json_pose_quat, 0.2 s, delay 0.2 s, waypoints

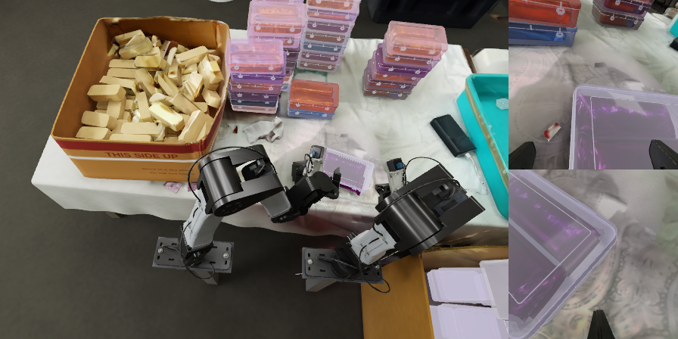R 228 -316 20, 67 31 -67, 40 -92 -3, 0. L 270 -147 46, 82 -43 -37, -35 -90 26, 92. Camera -164 32 839, 46 2 -89, 7 -100 1
{"right": {"position": [0.228, -0.316, 0.020], "rotation": [0.097, -0.897, -0.178, -0.393], "gripper": 0.000}, "left": {"position": [0.270, -0.147, 0.046], "rotation": [0.209, 0.824, -0.082, 0.521], "gripper": 0.092}}

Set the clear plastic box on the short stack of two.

{"right": {"position": [0.233, -0.314, 0.026], "rotation": [0.098, -0.880, -0.188, -0.424]}, "left": {"position": [0.271, -0.148, 0.047], "rotation": [0.212, 0.821, -0.077, 0.524]}}
